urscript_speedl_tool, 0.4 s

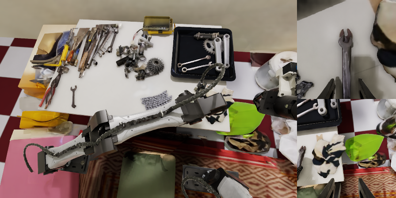R 348 444 135, 10 90 42, 97 0 -24, 38. L 145 593 164, 19 91 37, 89 1 -46, 38. Camera 618, -6 94 32, 100 6 0

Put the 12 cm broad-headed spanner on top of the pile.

speedl(in_tool([0.000, 0.000, 0.000, 0.00, 0.00, 0.00]), a=5) # right
rq_move(148) # right
speedl(in_tool([0.033, -0.049, -0.145, 0.02, 0.00, -0.04]), a=5) # left
rq_move(149) # left
